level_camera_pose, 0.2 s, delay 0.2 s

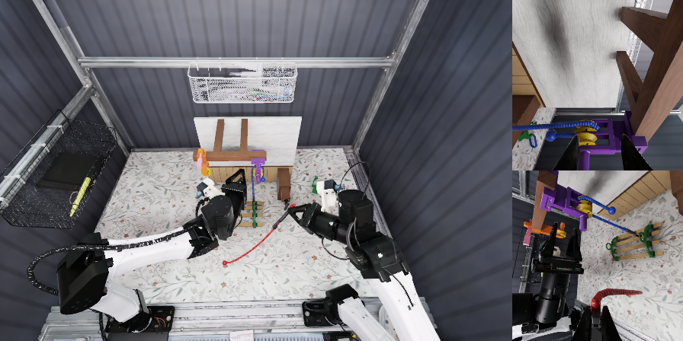R 100 580 334, -68 44 59, 57 82 4, 8. L -46 587 463, 23 0 97, 1 -100 0, 35. Camera 891, 0 77 64, 100 0 0
R525645334432544559557582504008 L489647366523500597501400500035

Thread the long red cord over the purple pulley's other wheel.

R527624342448514584521598497000 L489646366523500597500400500036
